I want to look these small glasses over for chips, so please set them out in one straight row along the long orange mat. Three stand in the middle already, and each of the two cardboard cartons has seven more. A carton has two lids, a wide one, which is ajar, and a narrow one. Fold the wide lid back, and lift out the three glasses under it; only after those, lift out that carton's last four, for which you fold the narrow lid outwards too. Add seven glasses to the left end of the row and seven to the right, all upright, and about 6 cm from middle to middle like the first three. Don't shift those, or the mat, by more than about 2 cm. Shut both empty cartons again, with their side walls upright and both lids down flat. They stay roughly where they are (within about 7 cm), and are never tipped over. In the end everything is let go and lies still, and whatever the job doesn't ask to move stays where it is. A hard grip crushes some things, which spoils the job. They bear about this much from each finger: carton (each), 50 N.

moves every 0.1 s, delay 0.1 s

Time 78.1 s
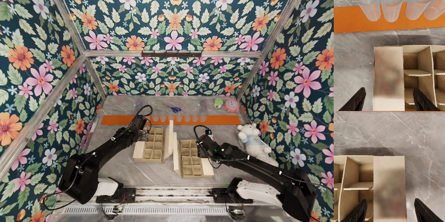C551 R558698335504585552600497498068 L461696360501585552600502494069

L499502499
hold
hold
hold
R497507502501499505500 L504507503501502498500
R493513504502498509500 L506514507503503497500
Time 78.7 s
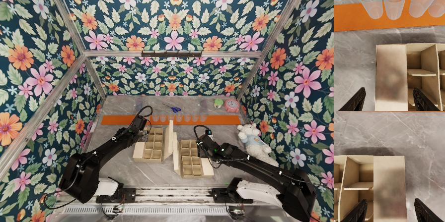C551 R557698335503585552600497498068 L460697360500586551600504495069

R497517501501498507500 L505518504501503498500
R502519497499499502500 L503515502500502499500
R502513497 L503505502
R502510497 L503501501
R502509497498499499495 L502500501500501499495
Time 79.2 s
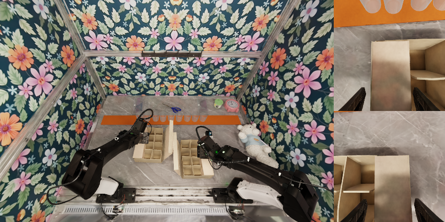C551 R557701336498584554600503499068 L460703360500586551600504494069

R503509497498499499495 L502500500500501499495
R503508497498499499495 L502499501500501499495
R503508497 L502499501
R503507497 L502499500
R502505498 L502499500
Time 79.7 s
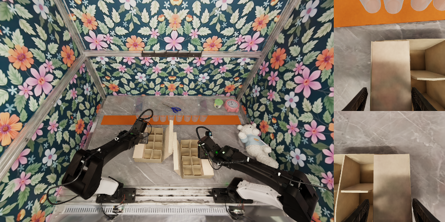C551 R557702335498585553600503499062 L460703360500586551600504494063

R501502499 L502499501
L502499501
R500500500500500500495 L502499501500501499495
R500500500500500500495 L501499501500501499495
R500500500500500500495 L501499501500501499495
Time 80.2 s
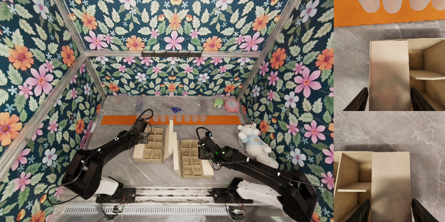C551 R557703335498585552600503500059 L461703359501586551600503493060

R500500500500501500495 L501499501500501500495
R500500500500501500495 L501498501501500500495
R500500500500501500495 L501498501501500500495
R500500500500500500495 L500498501501500500495
R500500500500500499495 L500499501500500500495
